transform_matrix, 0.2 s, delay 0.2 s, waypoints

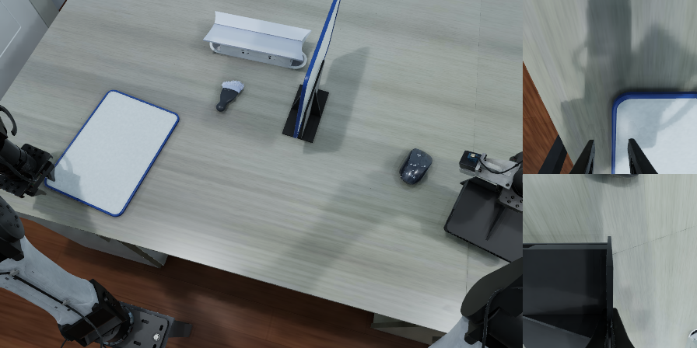R 444 -431 113, 25 -6 -96, 94 -23 26, 4. L 227 512 43, 0 2 -100, 99 -14 0, 32. Camera 60 -33 807, 38 10 -92, 26 -96 0
right matrix: 0.236 0.938 0.255 0.444 0.972 -0.227 -0.063 -0.431 -0.001 0.263 -0.965 0.113; gripper: 0.004
left matrix: 0.141 0.990 0.003 0.227 0.990 -0.141 0.016 0.512 0.016 0.001 -1.000 0.043; gripper: 0.032

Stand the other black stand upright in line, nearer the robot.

right matrix: 0.233 0.939 0.252 0.445 0.972 -0.226 -0.059 -0.431 0.002 0.259 -0.966 0.114; gripper: 0.000
left matrix: 0.141 0.990 0.004 0.229 0.990 -0.141 0.015 0.513 0.015 0.002 -1.000 0.015; gripper: 0.031
